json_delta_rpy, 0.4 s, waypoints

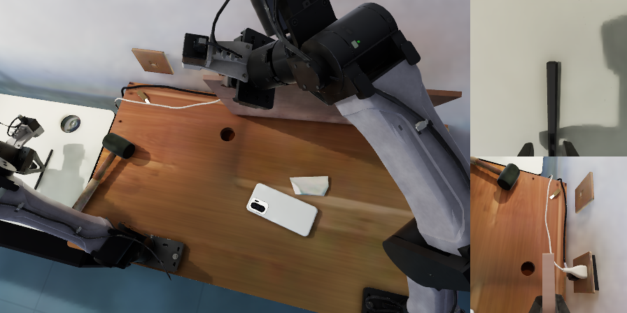R 312 124 310, 18 69 -70, 95 6 30, 9. L 141 680 21, -1 -3 -100, 1 -100 3, 24. Camera 54 7 712, 30 17 -94, 22 -97 -11

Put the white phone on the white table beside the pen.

{"right": {"grip": 0.06}, "left": {"position": {"x": 40.1, "y": -144.4, "z": 70.7}, "rotation": {"roll": 0.0, "pitch": -0.2, "yaw": -22.5}, "grip": 0.27}}
